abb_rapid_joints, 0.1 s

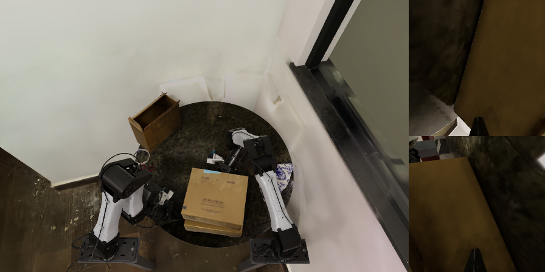R joints 16 163 117 -92 -44 -47, 294 -103 52, -71 52 -48, 26 -44 -86, 0. L joints -36 125 13 58 45 -63, 135 65 57, -7 -82 -57, 23 -57 79, 0. Camera -116 -15 1114, 53 -2 -85, 0 -100 2
T_ROB_R: MoveAbsJ [15.9,163.5,117.2,-91.7,-43.9,-46.9], vmax, fine, tool0;
T_ROB_R: g_MoveTo 0.0;
T_ROB_L: MoveAbsJ [-36.1,124.6,13.4,57.5,44.9,-62.8], vmax, fine, tool0;
T_ROB_L: g_MoveTo 0.0;

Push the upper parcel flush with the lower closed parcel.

T_ROB_R: MoveAbsJ [15.9,160.6,114.0,-88.2,-44.4,-44.6], vmax, fine, tool0;
T_ROB_L: MoveAbsJ [-35.6,121.6,13.4,53.6,44.7,-61.9], vmax, fine, tool0;
